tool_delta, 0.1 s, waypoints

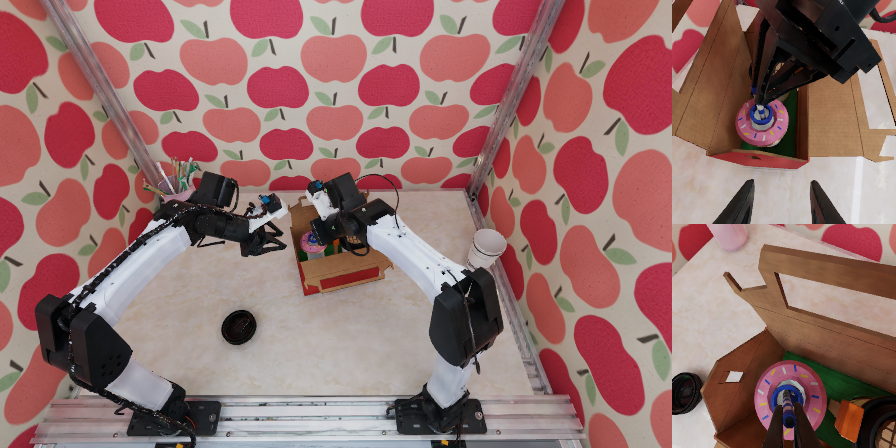R -61 639 522, -53 73 44, 77 19 61, 6. L -148 611 471, 74 64 22, 29 0 -96, 37. Camera 861, -1 76 65, 100 2 0

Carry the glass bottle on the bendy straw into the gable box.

R492505511500499499494 L500500500499500501499
